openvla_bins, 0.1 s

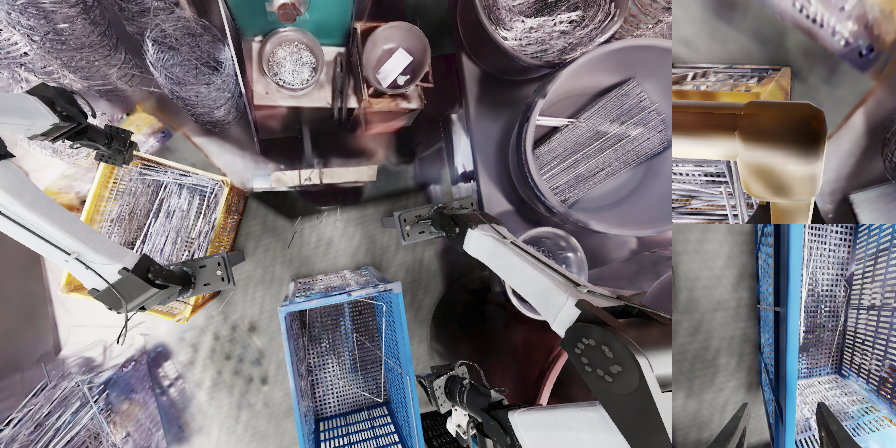R 238 395 598, -33 24 91, -92 15 -37, 49. L -603 -208 691, -14 1 99, 27 -96 4, 13. Camera 554, 10 -1 -99

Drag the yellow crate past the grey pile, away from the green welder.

128 128 128 128 128 128 135 128 128 126 130 127 128 0
